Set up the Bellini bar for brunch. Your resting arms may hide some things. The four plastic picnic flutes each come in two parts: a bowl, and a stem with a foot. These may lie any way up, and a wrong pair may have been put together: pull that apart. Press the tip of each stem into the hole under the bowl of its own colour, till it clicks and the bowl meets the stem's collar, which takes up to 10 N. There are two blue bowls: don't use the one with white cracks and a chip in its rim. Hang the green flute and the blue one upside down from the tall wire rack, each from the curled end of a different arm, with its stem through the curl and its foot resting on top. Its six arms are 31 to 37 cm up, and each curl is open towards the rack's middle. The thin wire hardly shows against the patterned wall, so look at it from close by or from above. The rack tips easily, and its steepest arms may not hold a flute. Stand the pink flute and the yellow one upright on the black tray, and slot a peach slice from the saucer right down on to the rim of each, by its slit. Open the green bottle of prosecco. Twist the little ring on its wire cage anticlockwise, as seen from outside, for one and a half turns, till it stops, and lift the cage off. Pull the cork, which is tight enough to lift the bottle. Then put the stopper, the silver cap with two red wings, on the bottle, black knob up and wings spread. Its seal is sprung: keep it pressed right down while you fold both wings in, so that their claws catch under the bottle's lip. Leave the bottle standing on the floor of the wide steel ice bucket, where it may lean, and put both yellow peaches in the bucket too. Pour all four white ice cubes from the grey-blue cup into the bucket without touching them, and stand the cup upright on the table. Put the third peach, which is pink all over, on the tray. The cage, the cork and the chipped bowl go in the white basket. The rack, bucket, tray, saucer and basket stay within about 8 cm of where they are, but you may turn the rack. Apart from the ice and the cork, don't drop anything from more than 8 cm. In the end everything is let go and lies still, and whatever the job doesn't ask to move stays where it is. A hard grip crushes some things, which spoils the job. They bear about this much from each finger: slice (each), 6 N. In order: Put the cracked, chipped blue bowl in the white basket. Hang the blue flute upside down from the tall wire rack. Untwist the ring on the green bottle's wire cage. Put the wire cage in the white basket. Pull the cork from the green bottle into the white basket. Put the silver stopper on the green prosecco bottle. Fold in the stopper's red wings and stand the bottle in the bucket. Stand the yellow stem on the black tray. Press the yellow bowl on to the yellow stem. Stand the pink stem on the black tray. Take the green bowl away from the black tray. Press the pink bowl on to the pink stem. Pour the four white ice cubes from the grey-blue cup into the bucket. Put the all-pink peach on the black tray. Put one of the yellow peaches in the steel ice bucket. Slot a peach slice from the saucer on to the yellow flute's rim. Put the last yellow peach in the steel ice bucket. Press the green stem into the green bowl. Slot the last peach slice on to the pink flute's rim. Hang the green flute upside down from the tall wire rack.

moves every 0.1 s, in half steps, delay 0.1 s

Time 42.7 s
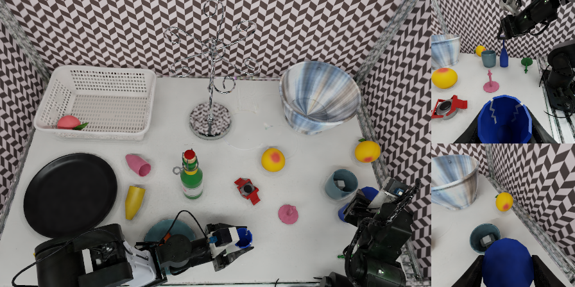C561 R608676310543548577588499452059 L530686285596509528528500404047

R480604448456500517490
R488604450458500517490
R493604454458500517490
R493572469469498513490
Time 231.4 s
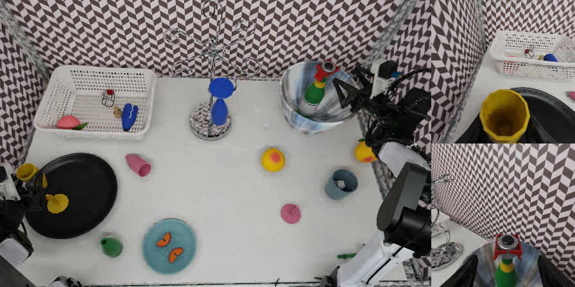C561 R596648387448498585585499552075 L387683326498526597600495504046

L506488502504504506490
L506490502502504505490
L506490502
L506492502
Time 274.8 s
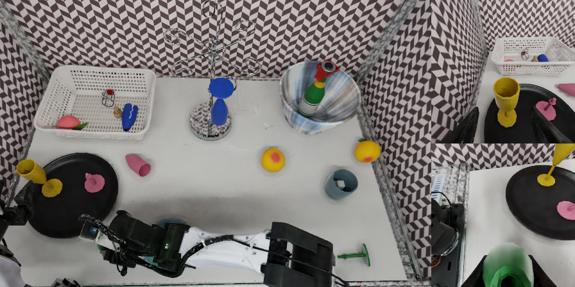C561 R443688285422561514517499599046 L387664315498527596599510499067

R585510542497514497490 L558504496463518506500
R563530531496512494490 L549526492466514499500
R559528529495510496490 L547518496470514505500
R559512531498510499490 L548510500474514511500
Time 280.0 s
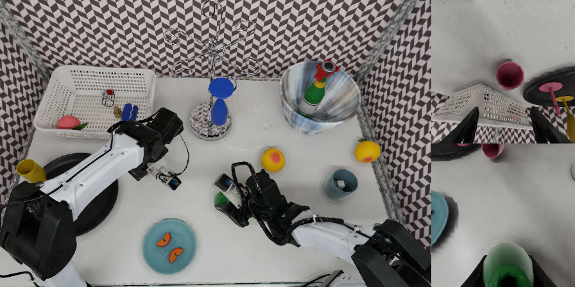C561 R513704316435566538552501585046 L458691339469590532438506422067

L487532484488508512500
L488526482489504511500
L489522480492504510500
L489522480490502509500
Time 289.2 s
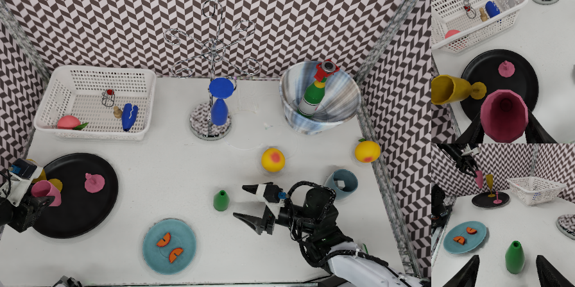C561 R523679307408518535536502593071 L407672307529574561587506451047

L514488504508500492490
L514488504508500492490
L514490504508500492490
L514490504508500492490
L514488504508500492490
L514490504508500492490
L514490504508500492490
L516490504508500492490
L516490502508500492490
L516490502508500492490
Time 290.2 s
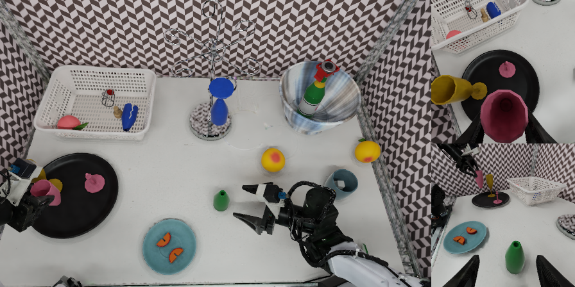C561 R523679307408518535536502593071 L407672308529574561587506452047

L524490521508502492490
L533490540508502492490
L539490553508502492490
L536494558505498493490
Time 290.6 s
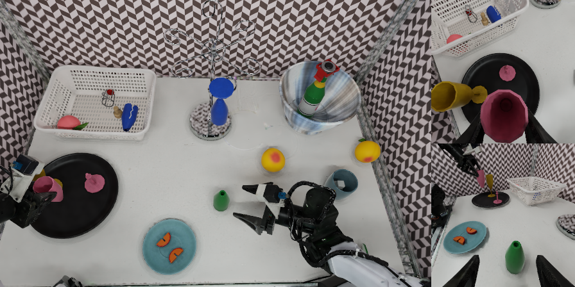C561 R523679307408518535536502593071 L410671312531572562586506449047

L528498557503494493490
L525500560502492494490
L522502557500492494490
L517500553502492496490
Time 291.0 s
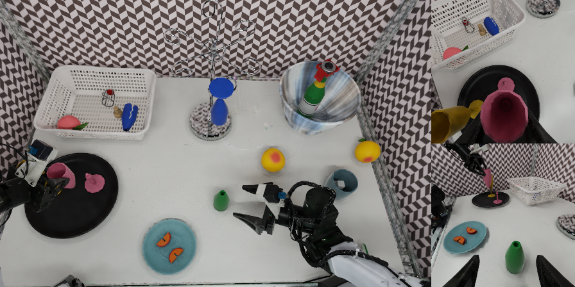C561 R523679307408518535536502593071 L415671320532572562586505449047

L514498545502492496490
L510496539503494497490
L508494534505496498490
L507492531505496498490
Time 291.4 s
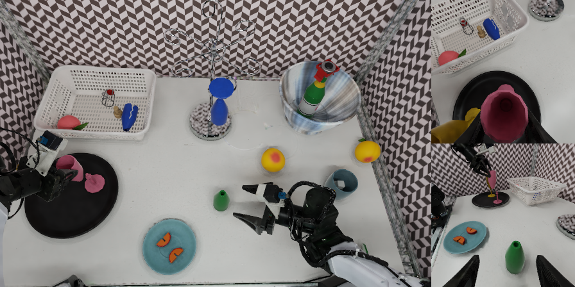C561 R523679307408518535536502593071 L417672325532573561587503451047

L506490526507498499490
L506494522507498499490
L504498517507500499490
L505504515
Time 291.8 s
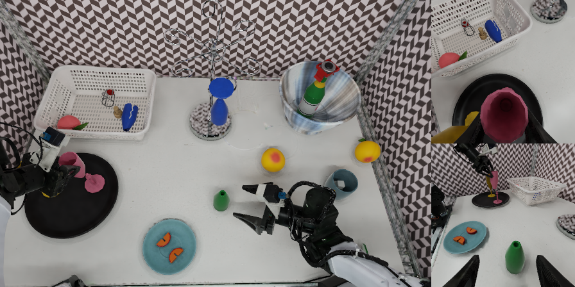C561 R523679307408518535536502593071 L417672328531572562588504452047

L506508511
L508508508
L509506504
L509504504
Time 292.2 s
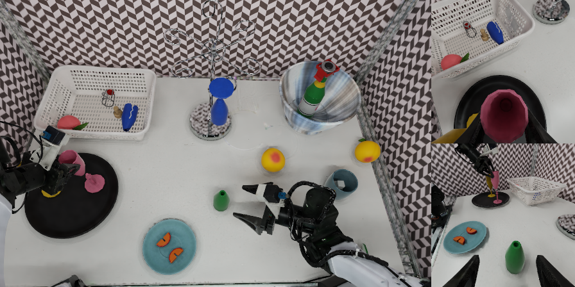C561 R523679307408518535536502593071 L417673329530572563588505452047

L510504502
L510504502
L510504502
L510504502
L510502502
L508502501
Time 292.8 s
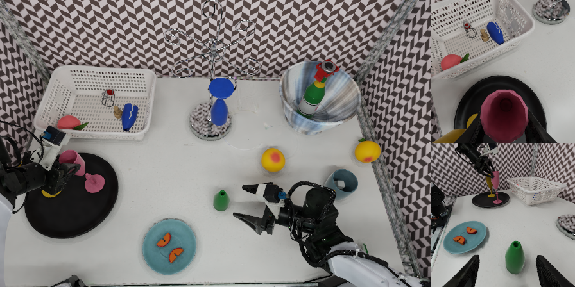C561 R523679307408518535536502593071 L417673329531571563588505452047

L508500501
L506500502
L506500500
L506500500
L506500500
L506500500
L506500500
L506500500
L506498502
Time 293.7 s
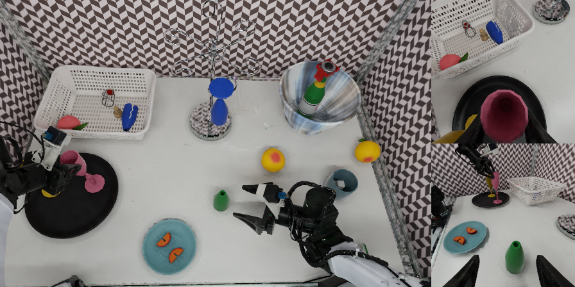C561 R523679307408518535536502593071 L417674329531572563588504452047

L504496502
L504494502
L504496502
L504496502
L506498502
L506502502
L507504503
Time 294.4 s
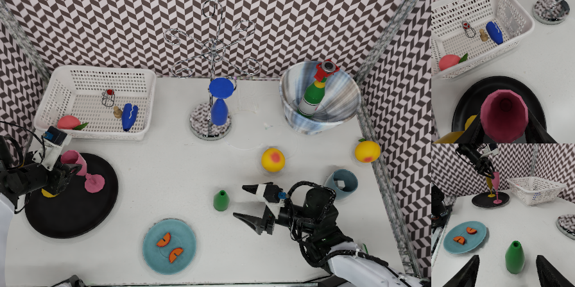C561 R523679307408518535536502593071 L418674329531571563588504452047

L507506503
L506502502
hold
hold
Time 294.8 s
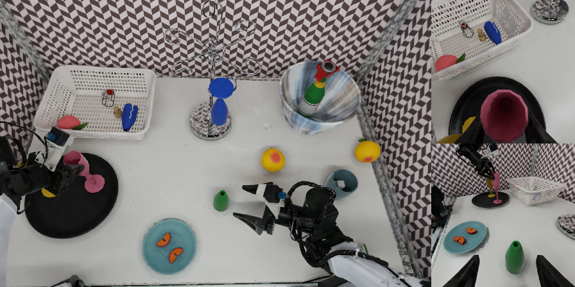C561 R523679307408518535536502593071 L419675329532571563587504452047

hold
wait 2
L500504500
L500510500
L502514501
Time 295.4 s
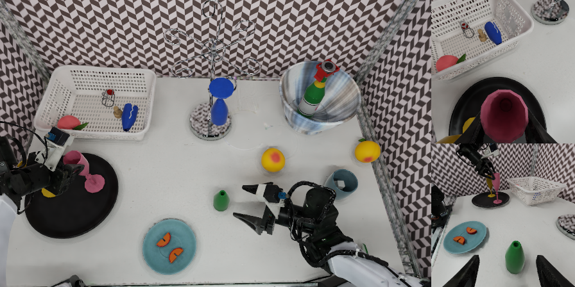C561 R523679307408518535536502593071 L418676329532571563587504452047

L500516500
L499514502
L498514504
L498510504
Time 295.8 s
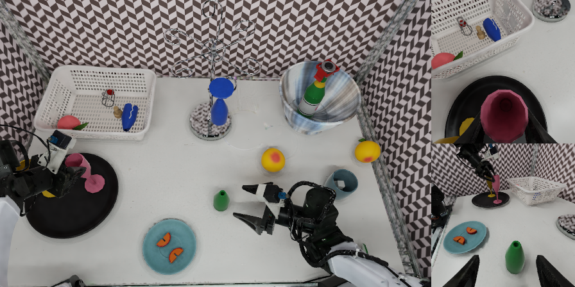C561 R523679307408518535536502593071 L419678329532571563587504452047

L498506504
L498502504
L499504502
hold
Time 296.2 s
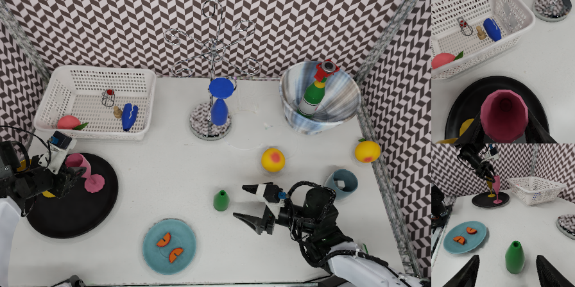C561 R523679307408518535536502593071 L419679329531571564587505452047

hold
hold
hold
hold
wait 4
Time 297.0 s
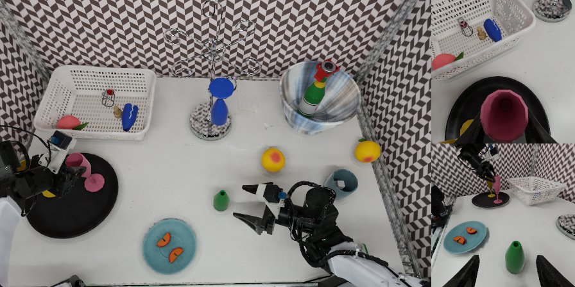C561 R523679307408518535536502593071 L419679330532570564587505452047

hold
L501508498
L501514498
L502532486489498500490
L503550471479496498490
L505566457467494495490
L504584443458492496490
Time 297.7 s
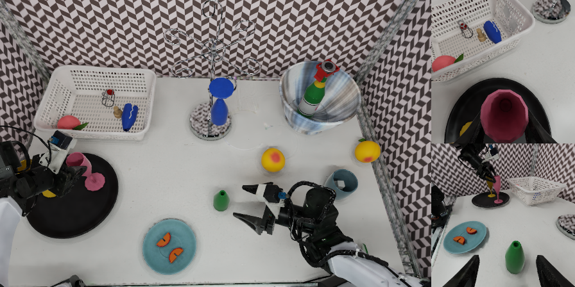C561 R523679307408518535536502593071 L419679330532569565587505451046

L504600432450492495490
L507616421442492493490
L510610424444492494490
L511598431447492497490
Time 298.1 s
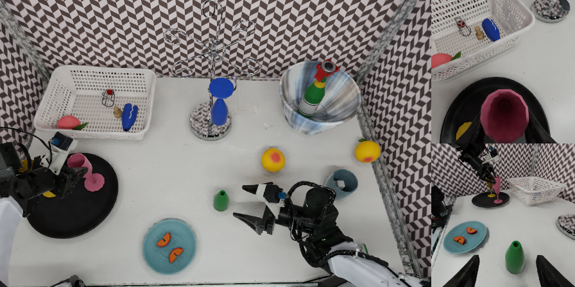C561 R523679307408518535536502593071 L419680330533569564587503451046

L506598429447492497490
L500598426447492497490
L501598420447494497490
L503598415447494497490
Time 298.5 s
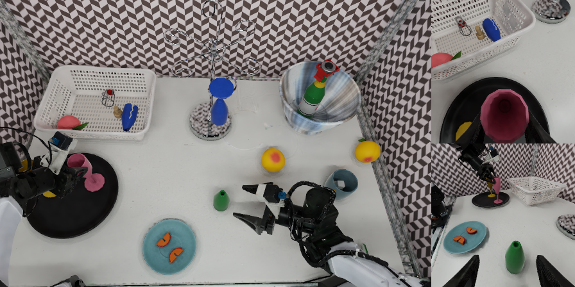C561 R523679307408518535536502593071 L419680330533569564588502452046

L510598418449494498490
L516598420447494497490
L511570442461496501490
L505542463475496503490
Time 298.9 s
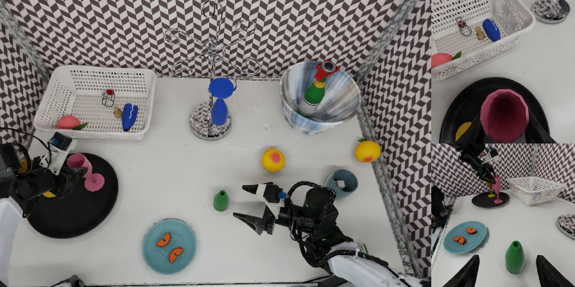C561 R523679307408518535536502593071 L419680330533569564588502452046

L501516483487498505490
L497494503500500506490
L495496502500500506490
L494500500498500506490
L494500498498498506490
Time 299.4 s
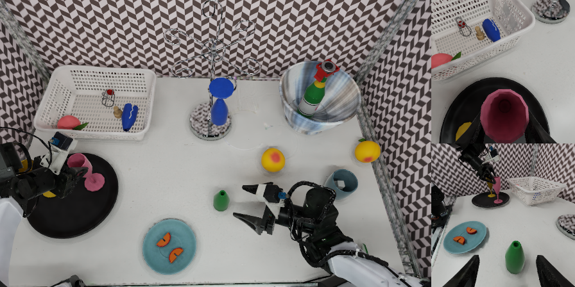C561 R523679307408518535536502593071 L419680330533569564587503452046

L494500500498498506490
L494500500498498506490
L494500500498498506490
L494500500498498506490
L494500500498498506490
L494500498498498506490
L494500498
L494500498
L494498498
L494498498
R516480509498516499523 L494500498
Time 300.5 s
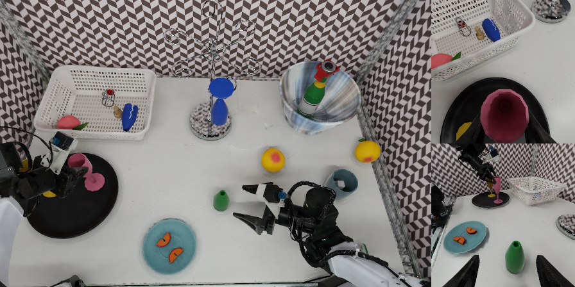C561 R523679307408518535536502593071 L419680330533570564587503452046

R532462516498534499523 L496500498
R546450524496548498512 L496500498499500502523
R557460530490556498500 L496500498499500502523
R563480537480560496500 L496500498499500502521
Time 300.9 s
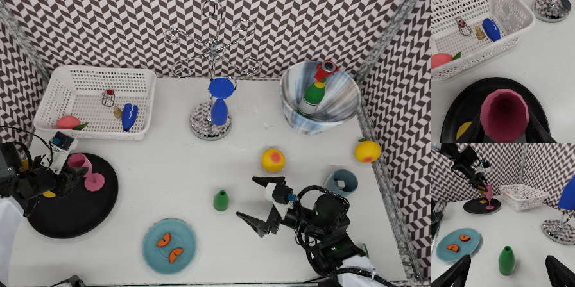C561 R529670309415513551551497586094 L419681330531571563588504452066

R570484540477562497500 L500496500
R575486538480562496500 L499494502
R580488536484562498500 L501492503
R584494533486562498500 L501492503
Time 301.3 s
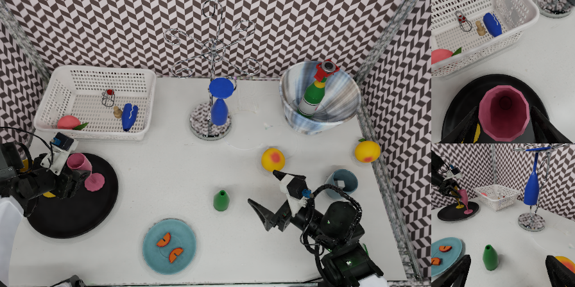C561 R539665313433516572573500568094 L418682329530572563588504453067

R589500531486564498500 L501492503
R591500525489564500500 L492482484
R595498522491564501500 L482474466
R594502519494564500500 L477466451
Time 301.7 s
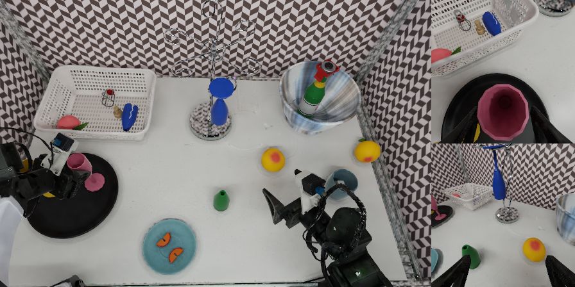C561 R551666316457521588590502544094 L417682328530573561588503453067

R595508516496564500500 L479454446507504499500
R588510513497560501500 L494426467499502497516
R579516507497554501500 L505408487488496497516
R566524503496546500500 L512404503484494496509
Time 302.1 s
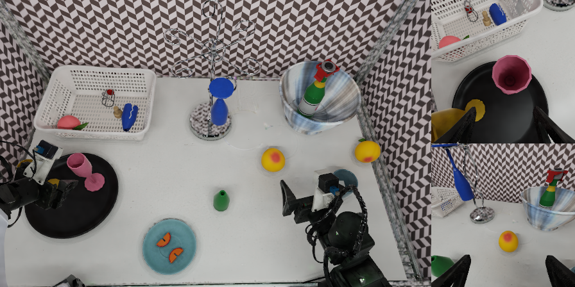C561 R563667319483522596599502517094 L412674322527574562589505456083

R563532500496546500500 L515420511476486496500
R562532497497546501500 L515440515466478494500
R557530498497544501500 L513452516466476494500
R557526498500544500500 L507474535468472498500
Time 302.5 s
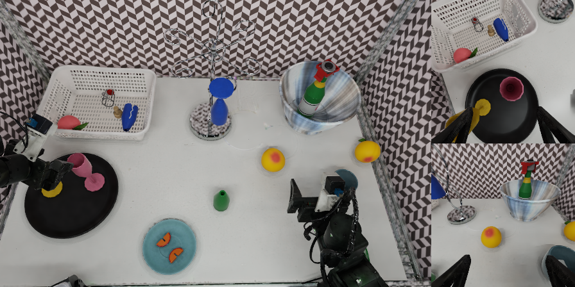C561 R571673319503525597600501497094 L414660328523580555591502458083

R557526498502546501500 L503498549468468500500
R553528498504544502500 L502512557470470500500
R551528497504544502500 L490522565472468504500
R549524497506544502500 L479526565475466507500
